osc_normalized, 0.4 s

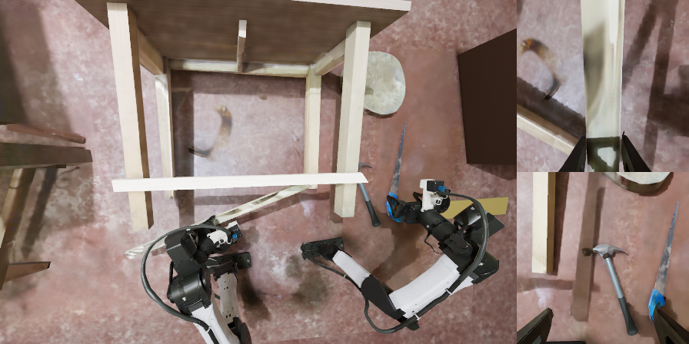R 273 -395 306, 46 -1 -89, -3 -100 0, 92. L 257 229 239, 34 -30 -89, -92 -32 -24, 30. Camera 463 147 944, -8 -11 -99, -11 -99 12

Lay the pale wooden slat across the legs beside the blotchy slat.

[0.000, 0.000, 0.000, 0.000, 0.000, 0.000, -1.00, -0.026, -0.123, 0.604, 0.156, -0.300, 0.028, 1.00]
